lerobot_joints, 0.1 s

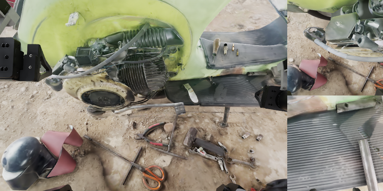R joints -41 80 54 -28 -18 -26, 309 -400 333, 62 -12 -77, -17 -99 2, 40. L joints 14 76 98 -85 7 11, 268 257 506, 45 0 -89, 1 -100 0, 92. Camera 55 0 755, 52 0 -86, 0 -100 0
{"right_j1.pos": -40.7, "right_j2.pos": 80.2, "right_j3.pos": 53.9, "right_j4.pos": -27.7, "right_j5.pos": -18.0, "right_j6.pos": -25.7, "right_grip.pos": 43, "left_j1.pos": 13.6, "left_j2.pos": 75.8, "left_j3.pos": 98.0, "left_j4.pos": -85.1, "left_j5.pos": 6.8, "left_j6.pos": 11.4, "left_grip.pos": 100}

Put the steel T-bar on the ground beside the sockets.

{"right_j1.pos": -49.2, "right_j2.pos": 80.7, "right_j3.pos": 56.2, "right_j4.pos": -33.0, "right_j5.pos": -26.7, "right_j6.pos": -38.2, "right_grip.pos": 43, "left_j1.pos": 13.6, "left_j2.pos": 75.8, "left_j3.pos": 98.0, "left_j4.pos": -85.1, "left_j5.pos": 6.8, "left_j6.pos": 11.4, "left_grip.pos": 100}
